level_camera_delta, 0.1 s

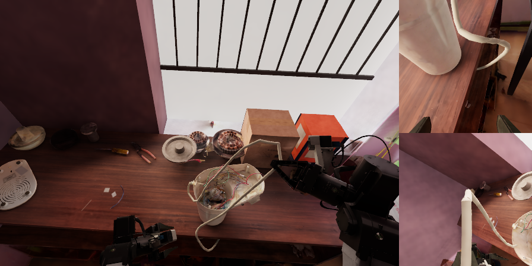R 202 399 277, -78 13 62, 42 83 36, 6. L -77 787 212, 81 49 34, 27 20 -94, 64. Camera 907, 2 72 69, 100 -3 0

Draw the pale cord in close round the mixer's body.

R502487503492494518494 L515505492511528499501
